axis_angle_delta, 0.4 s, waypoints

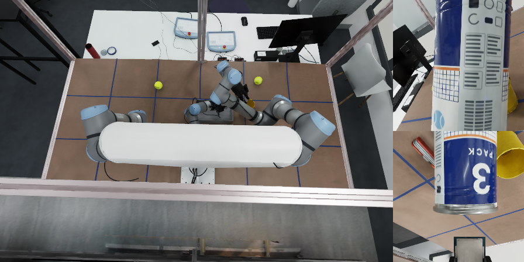R 425 -325 358, -37 -63 -69, 86 -52 1, 37. L 498 -211 186, 43 -80 -43, -83 -16 -53, 72. Camera -176 5 1581, 29 1 -96, 2 -100 0

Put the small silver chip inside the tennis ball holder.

right position: 0.1 0.3 -0.3; rotation: 0.20 0.46 0.86 0.5; gripper: 0.0
left position: 0.0 0.0 0.0; rotation: -0.60 0.00 -0.80 0.1; gripper: 3.2
